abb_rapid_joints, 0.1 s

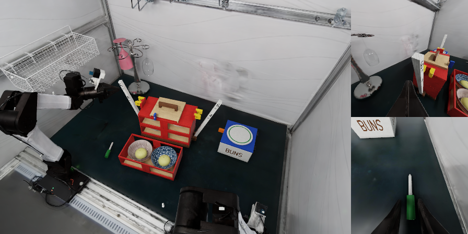R joints -75 78 18 -11 -49 -67, 174 -462 24, 78 1 -63, 1 -100 1, 36. L joints 18 85 41 31 62 11, 392 279 231, 71 -70 -9, -70 -71 1, 0. Camera -134 -299 817, 61 30 -73, 44 -90 0
T_ROB_R: MoveAbsJ [-75.3,78.4,17.6,-11.2,-48.6,-67.0], vmax, fine, tool0;
T_ROB_R: g_MoveTo 35.9;
T_ROB_L: MoveAbsJ [18.2,84.8,41.1,31.1,61.8,10.8], vmax, fine, tool0;
T_ROB_L: g_MoveTo 0.0;

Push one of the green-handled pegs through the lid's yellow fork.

T_ROB_R: MoveAbsJ [-75.0,78.9,16.9,-9.1,-47.8,-66.5], vmax, fine, tool0;
T_ROB_R: g_MoveTo 36.5;
